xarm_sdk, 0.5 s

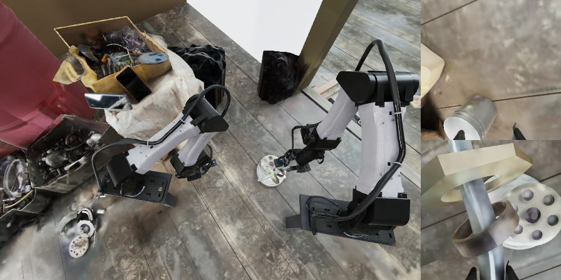R 226 -234 195, -11 27 -96, 94 35 -1, 20. L 169 197 147, 29 3 -96, -87 -42 -27, 34. Camera -78 11 1001, 44 14 -89, 17 -98 -7
right.set_servo_cartesian([225.7, -234.4, 195.2, -179.4, -17.2, 110.3])
right.set_gripper_position(189)
left.set_servo_cartesian([168.7, 197.1, 146.7, -164.2, -5.4, -66.0])
left.set_gripper_position(315)

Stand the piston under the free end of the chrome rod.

right.set_gripper_position(0)
left.set_servo_cartesian([184.0, 260.8, 150.4, -174.3, 1.2, -63.3])
left.set_gripper_position(323)
